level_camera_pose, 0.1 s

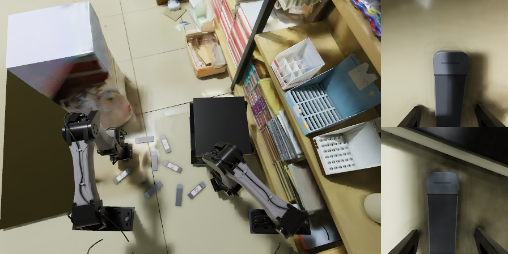R 164 1144 97, -8 98 20, 93 0 37, 70. L -363 1145 231, -1 100 9, 99 0 11, 70. Camera 1158, 0 94 33, 100 0 0
R541786274492598520593500537070 L409786308499600509599500511070

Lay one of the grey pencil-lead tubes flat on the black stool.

R539786277491597524593500537028 L410786310498599512599501510028
